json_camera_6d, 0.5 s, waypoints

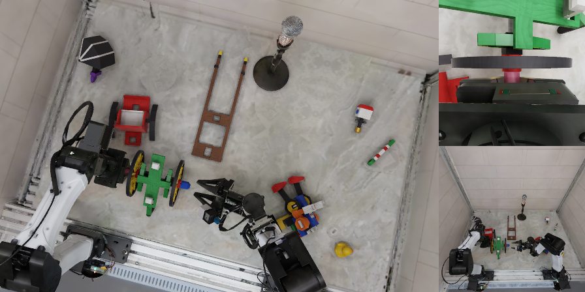R -58 126 1055, -92 -33 23, -20 87 45, 42. L -272 73 1049, 26 18 95, -23 97 -12, 20. Camera 1139, 0 -13 -99
{"right": {"position": [-0.058, 0.126, 1.055], "rotation": [0.347, -0.366, 0.864, -0.200, 0.871, 0.449], "gripper": 0.042}, "left": {"position": [-0.272, 0.073, 1.049], "rotation": [0.938, 0.191, -0.290, -0.233, 0.965, -0.118], "gripper": 0.020}}

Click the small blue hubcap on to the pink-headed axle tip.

{"right": {"position": [-0.058, 0.126, 1.056], "rotation": [0.357, -0.358, 0.863, -0.205, 0.871, 0.446], "gripper": 0.041}, "left": {"position": [-0.271, 0.074, 1.060], "rotation": [0.933, 0.187, -0.308, -0.233, 0.965, -0.122], "gripper": 0.006}}
